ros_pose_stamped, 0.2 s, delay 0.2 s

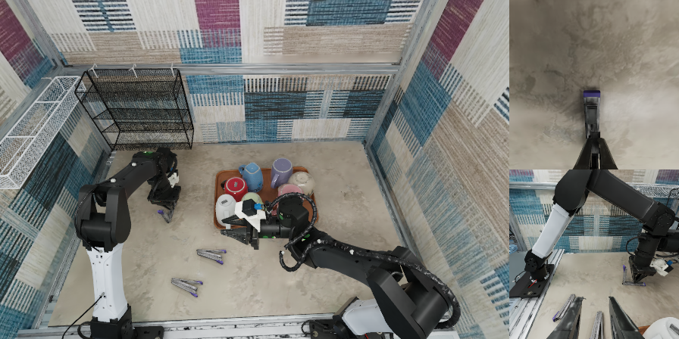R 222 16 229, 9 99 -7, 100 -9 0, 28. L 415 243 32, -4 -1 -100, -12 -99 1, 7. Camera -123 -58 883, 64 -1 -77, -3 -100 -2
right_pose: {position: {x: 0.2224, y: 0.0158, z: 0.2288}, orientation: {x: -0.539, y: -0.493, z: -0.503, w: 0.462}}
right_gripper: {position: 0.0280}
left_pose: {position: {x: 0.4152, y: 0.2428, z: 0.0324}, orientation: {x: 0.998, y: -0.059, z: -0.018, w: 0.004}}
left_gripper: {position: 0.0074}

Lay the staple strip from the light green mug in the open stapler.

right_pose: {position: {x: 0.2225, y: 0.0158, z: 0.2289}, orientation: {x: -0.539, y: -0.493, z: -0.503, w: 0.462}}
right_gripper: {position: 0.0285}
left_pose: {position: {x: 0.4169, y: 0.2442, z: 0.0368}, orientation: {x: 0.998, y: -0.061, z: -0.013, w: -0.001}}
left_gripper: {position: 0.0045}
